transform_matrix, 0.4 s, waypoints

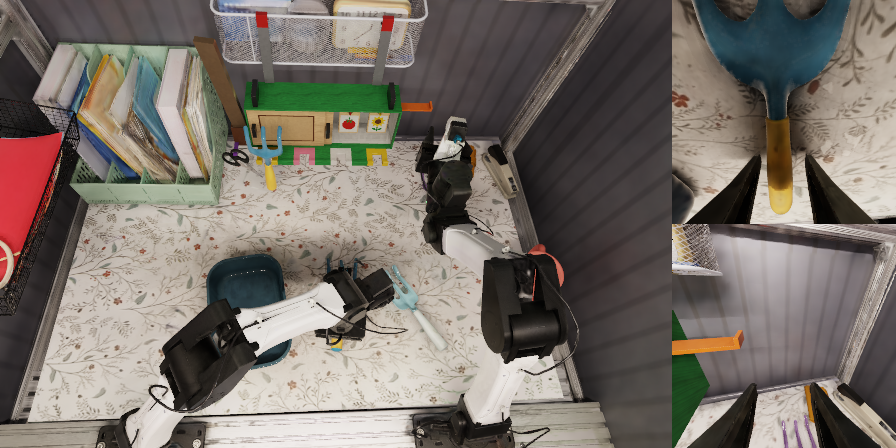R 580 -298 238, 98 -20 2, -20 -98 0, 52. L 212 -63 16, 1 -1 -100, -13 -99 1, 48. Camera 12 -1 908, 46 -7 -89, -4 -100 5
right matrix: -0.022 -0.201 0.979 0.580 0.005 -0.980 -0.201 -0.298 1.000 0.001 0.022 0.238; gripper: 0.052
left matrix: 0.992 -0.127 0.015 0.212 -0.127 -0.992 -0.011 -0.063 0.016 0.009 -1.000 0.016; gripper: 0.048

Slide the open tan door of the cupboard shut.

right matrix: -0.020 -0.198 0.980 0.580 0.004 -0.980 -0.198 -0.298 1.000 0.000 0.021 0.238; gripper: 0.051
left matrix: 0.991 -0.129 0.023 0.213 -0.129 -0.992 -0.005 -0.061 0.024 0.002 -1.000 0.015; gripper: 0.047
